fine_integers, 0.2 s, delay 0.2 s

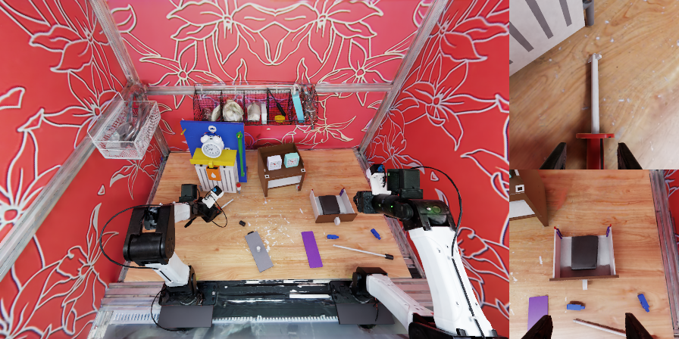R 228 -309 268, 64 0 -77, 0 -100 0, 59. L 336 244 33, 47 -44 -77, -70 -71 -1, 40. Camera -153 63 862, 66 0 -75, -1 -100 -1
22756,-30860,26833,-29518,-30,-10674,5944,33621,24362,3297,25356,-10443,9296,4038

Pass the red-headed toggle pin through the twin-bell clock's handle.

22751,-30847,26806,-29522,-38,-10650,5948,33287,24273,2158,25598,-10361,8869,4150
